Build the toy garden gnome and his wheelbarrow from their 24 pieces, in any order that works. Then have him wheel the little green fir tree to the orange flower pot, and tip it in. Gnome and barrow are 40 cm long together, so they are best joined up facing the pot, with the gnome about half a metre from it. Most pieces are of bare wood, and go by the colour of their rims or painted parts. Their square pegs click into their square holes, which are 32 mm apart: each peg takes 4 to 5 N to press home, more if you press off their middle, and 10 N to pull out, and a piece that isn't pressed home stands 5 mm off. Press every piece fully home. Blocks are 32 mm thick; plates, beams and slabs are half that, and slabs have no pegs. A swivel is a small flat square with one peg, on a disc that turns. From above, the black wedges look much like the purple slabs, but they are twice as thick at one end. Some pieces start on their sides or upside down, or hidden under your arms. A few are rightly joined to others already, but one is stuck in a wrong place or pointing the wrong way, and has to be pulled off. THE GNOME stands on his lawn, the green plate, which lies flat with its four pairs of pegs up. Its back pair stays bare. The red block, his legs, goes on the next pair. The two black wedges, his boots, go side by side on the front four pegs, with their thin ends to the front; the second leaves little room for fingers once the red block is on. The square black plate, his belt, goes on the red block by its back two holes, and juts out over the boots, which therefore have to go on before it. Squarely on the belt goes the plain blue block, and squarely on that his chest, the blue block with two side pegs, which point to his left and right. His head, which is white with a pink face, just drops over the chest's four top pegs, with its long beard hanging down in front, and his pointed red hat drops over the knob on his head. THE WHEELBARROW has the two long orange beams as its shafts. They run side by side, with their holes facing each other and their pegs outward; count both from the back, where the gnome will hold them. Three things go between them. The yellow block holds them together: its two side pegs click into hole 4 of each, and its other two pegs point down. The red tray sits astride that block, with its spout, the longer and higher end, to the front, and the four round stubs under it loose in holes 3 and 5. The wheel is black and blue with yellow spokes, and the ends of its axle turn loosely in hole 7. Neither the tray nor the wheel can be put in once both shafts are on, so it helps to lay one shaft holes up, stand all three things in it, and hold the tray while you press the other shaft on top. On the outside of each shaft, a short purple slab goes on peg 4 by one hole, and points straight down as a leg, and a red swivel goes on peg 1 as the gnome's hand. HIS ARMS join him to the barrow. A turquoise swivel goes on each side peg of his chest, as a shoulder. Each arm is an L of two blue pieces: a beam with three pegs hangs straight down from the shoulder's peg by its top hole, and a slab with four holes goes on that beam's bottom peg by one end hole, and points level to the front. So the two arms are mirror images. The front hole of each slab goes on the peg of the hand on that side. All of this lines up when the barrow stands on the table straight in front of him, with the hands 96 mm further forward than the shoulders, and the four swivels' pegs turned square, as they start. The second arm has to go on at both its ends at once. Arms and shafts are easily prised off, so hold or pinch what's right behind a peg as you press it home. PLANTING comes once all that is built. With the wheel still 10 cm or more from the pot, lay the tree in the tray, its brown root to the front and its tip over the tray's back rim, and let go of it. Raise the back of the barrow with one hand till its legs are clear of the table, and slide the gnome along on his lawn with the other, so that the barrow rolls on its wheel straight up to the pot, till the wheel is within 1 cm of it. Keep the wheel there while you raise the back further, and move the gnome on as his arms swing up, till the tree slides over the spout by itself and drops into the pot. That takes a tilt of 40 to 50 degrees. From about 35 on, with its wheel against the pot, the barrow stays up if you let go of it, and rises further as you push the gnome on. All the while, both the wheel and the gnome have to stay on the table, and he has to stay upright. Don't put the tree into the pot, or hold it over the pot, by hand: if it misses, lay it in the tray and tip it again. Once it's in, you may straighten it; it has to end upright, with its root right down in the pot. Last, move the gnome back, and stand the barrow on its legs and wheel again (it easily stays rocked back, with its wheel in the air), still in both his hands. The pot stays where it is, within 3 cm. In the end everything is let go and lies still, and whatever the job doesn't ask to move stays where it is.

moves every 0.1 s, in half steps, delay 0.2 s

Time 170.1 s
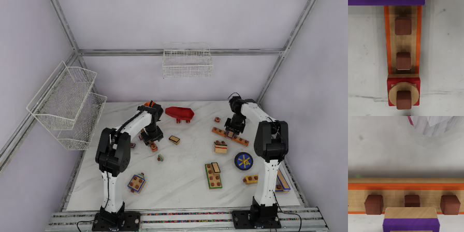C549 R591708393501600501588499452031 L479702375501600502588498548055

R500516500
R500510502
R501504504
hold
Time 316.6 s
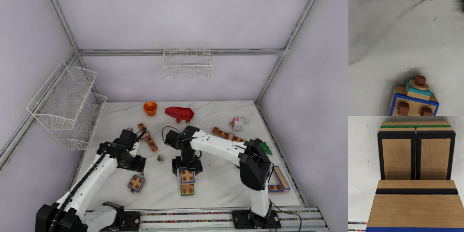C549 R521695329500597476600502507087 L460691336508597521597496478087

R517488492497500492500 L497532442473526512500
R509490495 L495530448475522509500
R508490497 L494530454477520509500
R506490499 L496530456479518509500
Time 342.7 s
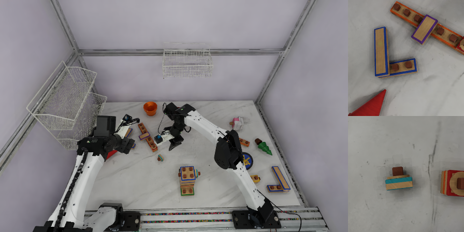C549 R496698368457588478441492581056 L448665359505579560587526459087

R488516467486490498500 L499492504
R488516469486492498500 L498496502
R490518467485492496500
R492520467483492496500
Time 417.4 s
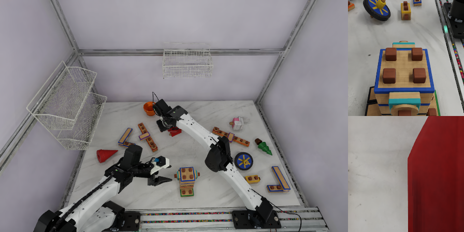C549 R493695402482585549589493545003 L504682325592539504504501400055

R482460535531524518498
R487474524526520517498
R487466522528518517498
R486464520528516517498
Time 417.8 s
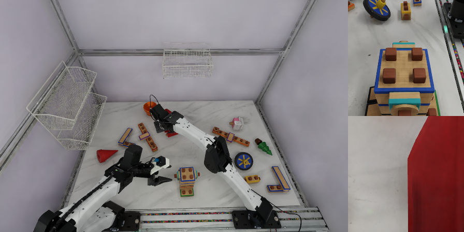C549 R489700405483581556594495535003 L504682325592539504504501400055

R489446522528512517498
R494456519524510513498
R500466516519510510498
R504472514515510506498
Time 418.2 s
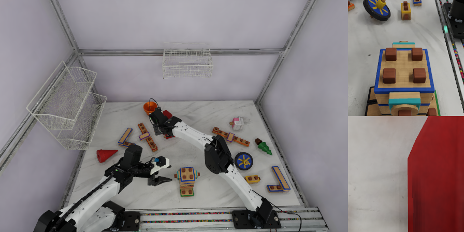C549 R487704405482577561595497532003 L504682325592539504504501400055

R505478511513510504498
R509482507512508502498
R509488505510508501498
R510494503508508501498
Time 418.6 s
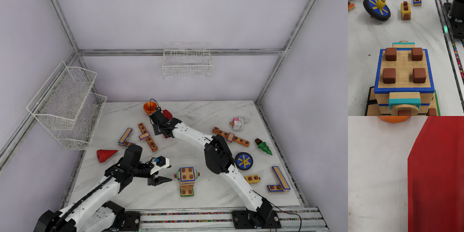C549 R486704407480574564595499530003 L504682325592539504504501400055

R510498503506508501498
R510498503506506499498
R512498500504506499498
R514498498502506500498
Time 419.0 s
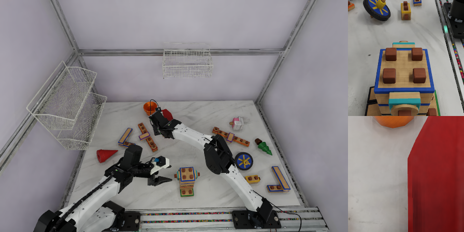C549 R486704407480572566596499529003 L504682325592539504504501400055

R514498498502506500498
R514498496
R514498496
R514498496
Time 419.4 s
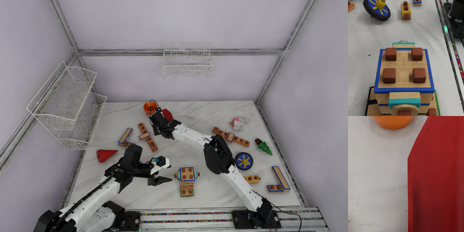C549 R486704408480571567596499529003 L504682325592539504504501400055

R514498496
R514498496
R514498496
R514498496
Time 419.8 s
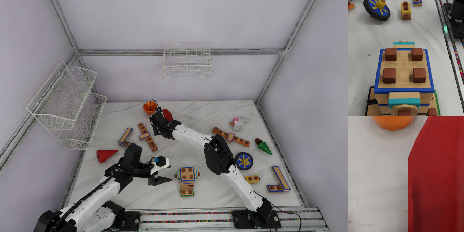C549 R486704408480571568596499529003 L504682325592539504504501400055

R512498496
R512498496
R512498496
R512498496
R512498496
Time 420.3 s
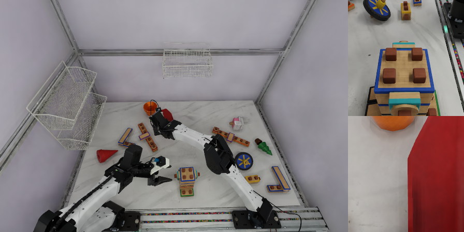C549 R486704407480571568596500529003 L504682325592539504504501400055

R512498496
R512498496
R514498496
R514498496
R510500499
R508500499
R508498499
R508498499
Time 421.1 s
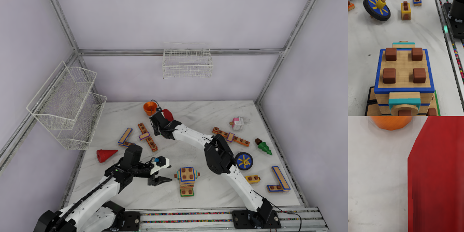C549 R486704407480571568596500528003 L504682325592539504504501400055

R508498499
R508500499
R508500499499502496528
R508500499499502496528
R506498499501502496519
R504494501
R502494504
R502494504
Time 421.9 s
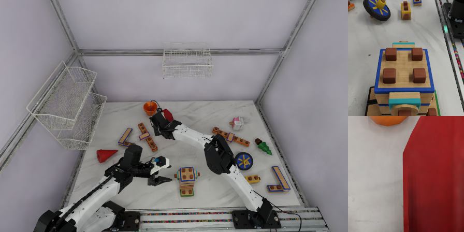C549 R487705407481572567596500527030 L504682325592539504504501400055

R501490504
R501490504
R501490504
R501490504
R501490504
R501490504
R500478498504498501500
R497466492
R504436483504498503500
